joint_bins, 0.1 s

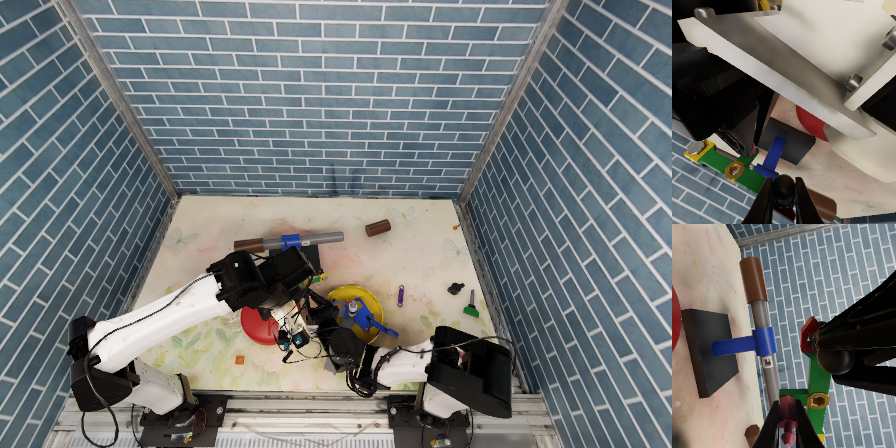R joints 70 85 22 63 39 -80, 229 -1 188, 87 50 -1, 9 -14 99, 10. L joints -59 88 91 -74 -13 93, 202 42 227, 35 -15 -92, -44 84 -31, 15. Camera -108 -59 899, 63 -1 -78, 0 -100 2

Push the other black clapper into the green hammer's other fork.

128 128 128 129 127 128 0 127 129 129 129 128 128 75
